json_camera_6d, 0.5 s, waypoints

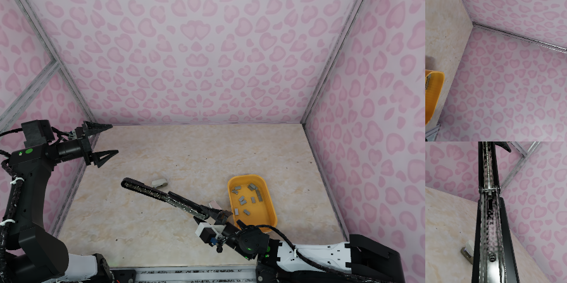R -40 226 693, -82 -45 36, 46 -88 -5, 38. L -324 -5 703, 83 -27 49, 4 -84 -54, 93. Camera 890, 0 -64 -77
{"right": {"position": [-0.040, 0.226, 0.693], "rotation": [-0.341, -0.132, -0.931, 0.465, -0.884, -0.046], "gripper": 0.038}, "left": {"position": [-0.324, -0.005, 0.703], "rotation": [-0.557, -0.465, 0.688, 0.042, -0.843, -0.536], "gripper": 0.093}}

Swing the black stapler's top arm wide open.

{"right": {"position": [-0.043, 0.272, 0.722], "rotation": [-0.507, -0.246, -0.826, 0.537, -0.840, -0.079], "gripper": 0.000}, "left": {"position": [-0.380, 0.017, 0.789], "rotation": [-0.713, -0.577, 0.397, 0.250, -0.739, -0.625], "gripper": 0.094}}
